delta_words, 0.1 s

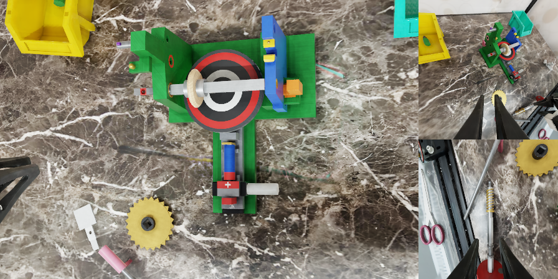R -195 630 -198, -39 92 -3, 25 14 96, 35. L -406 490 7, 52 71 48, 83 -27 -49, 18. Camera 692, -31 95 8, 95 32 0

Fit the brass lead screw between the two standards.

R left 5 up 2 away 3 tipaway 1 cw 1 tipleft 1 open 1 L right 0 tipaway 0 close 1
